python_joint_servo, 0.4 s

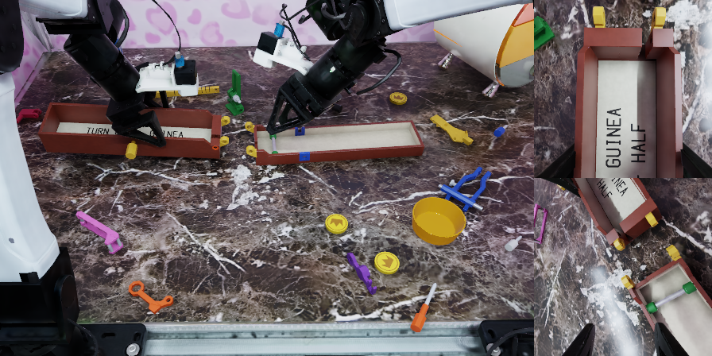R joints 33 116 85 -35 -35 -15, 335 31 95, -4 66 -75, 82 -41 -40, 47. L joints -1 109 77 -51 24 88, 371 234 66, 9 -40 -91, -100 -3 -9, 72. Camera -219 45 540, 70 1 -72, 0 -100 -2
right.servo_j([0.575, 2.023, 1.487, -0.611, -0.606, -0.265])
right.gripper.move(0.047)
left.servo_j([-0.015, 1.908, 1.349, -0.890, 0.419, 1.538])
left.gripper.move(0.072)

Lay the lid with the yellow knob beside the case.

right.servo_j([0.582, 2.079, 1.540, -0.618, -0.658, -0.299])
right.gripper.move(0.046)
left.servo_j([0.002, 1.947, 1.341, -0.930, 0.521, 1.512])
left.gripper.move(0.031)
